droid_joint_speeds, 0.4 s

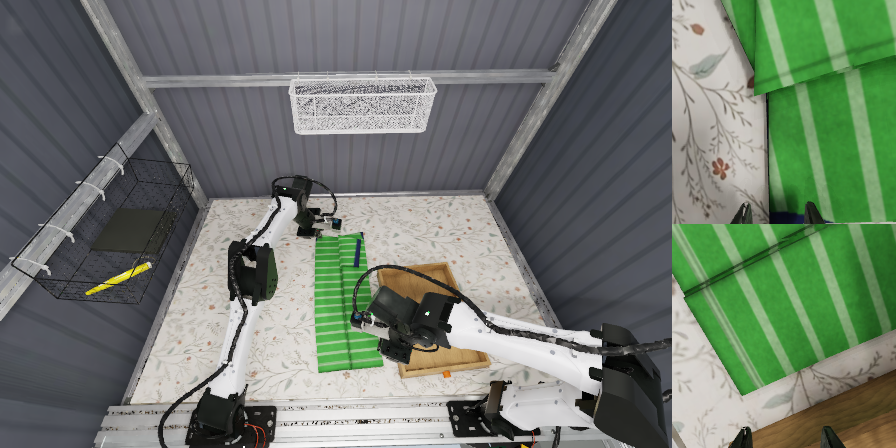R joints 57 83 55 -50 -1 -13, 151 -64 78, 10 20 -97, 94 -35 2, 35. L joints -15 152 143 -65 19 88, 537 107 38, 17 -39 -90, -94 21 -27, 28. Camera -54 60 794, 64 -1 -77, -2 -100 -1

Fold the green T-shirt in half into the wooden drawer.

[0.12, 0.11, -0.16, 0.26, -0.11, -0.47, 0.62, 0.00, 0.02, -0.01, 0.03, 0.00, 0.01, 0.70]
